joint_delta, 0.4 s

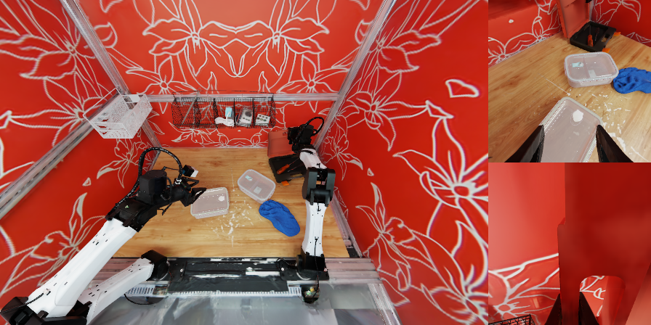R joints -6 139 119 7 -18 86, 698 -336 207, 96 18 -21, -20 -4 -98, 12. L joints -20 55 51 -28 20 13, 269 134 248, 61 -62 -50, -71 -70 0, 52. Camera -61 -56 790, 65 0 -76, 0 -100 -1

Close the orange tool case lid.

R488413364540480488498 L500500500500500500501
